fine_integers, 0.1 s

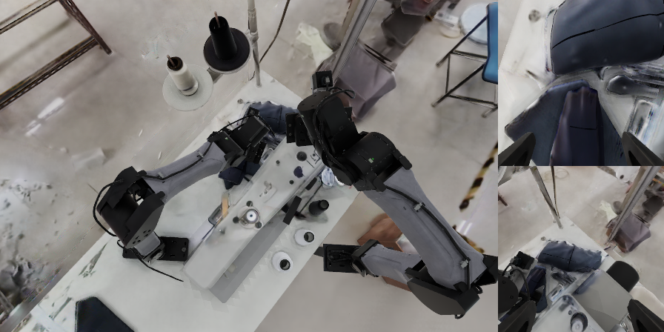R 327 -110 306, 70 10 -71, 14 -99 1, 90. L 336 57 66, 44 -6 -89, -30 -95 -9, 88. Camera 48 5 890, 25 4 -97, 5 -100 -2
32654,-11000,30569,-28515,-2112,-11841,8966,33604,5660,6635,-30008,5010,-7168,8820

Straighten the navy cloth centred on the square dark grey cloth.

32667,-10980,30551,-28531,-2101,-11832,8974,34237,5535,12045,-30190,5319,-7974,8846
